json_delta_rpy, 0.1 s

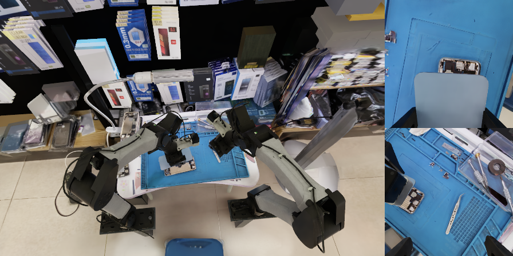R 236 -125 169, 43 36 -83, 63 -77 -1, 81. L 225 29 72, 2 -34 -94, -97 -23 6, 66. Camera -151 -7 920, 51 -3 -86, -9 -100 -2

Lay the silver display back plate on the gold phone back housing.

{"right": {"position": {"x": -0.6, "y": -0.5, "z": -0.3}, "rotation": {"roll": 0.0, "pitch": 0.1, "yaw": 0.2}, "grip": 0.89}, "left": {"position": {"x": -0.9, "y": 0.1, "z": -2.4}, "rotation": {"roll": 1.1, "pitch": -0.9, "yaw": -1.1}, "grip": 0.61}}
